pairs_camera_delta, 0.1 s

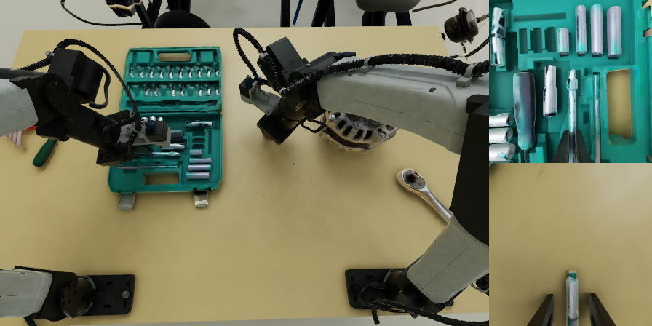R 65 -79 604, -20 19 96, 65 -71 27, 34. L -211 -24 547, 42 28 86, 0 95 -31, 6. Camera 554, 1 -34 -94

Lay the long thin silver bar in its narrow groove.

R: position x=+1 y=+2 z=+2 rotation rx=-0.3 ry=+0.1 rz=+0.0 grip=-1 | L: position x=-1 y=+9 z=+12 rotation rx=-1.4 ry=-0.3 rz=+0.1 grip=-6
